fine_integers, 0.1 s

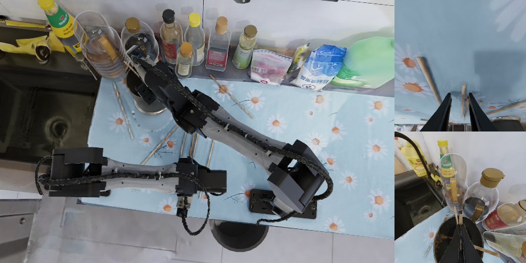R 300 127 212, 58 66 -48, 75 -66 1, 3. L 59 -27 16, 17 -2 -98, 9 100 -1, 31. Camera -8 -53 1021, 19 2 -98, 11 -99 0
30008,12654,21226,-21783,-9986,-12950,339,5932,-2745,1635,1384,29617,-210,3096

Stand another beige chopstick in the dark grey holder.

30170,12962,21011,-21621,-9858,-13070,1828,5959,-2269,717,1380,29635,-93,2487
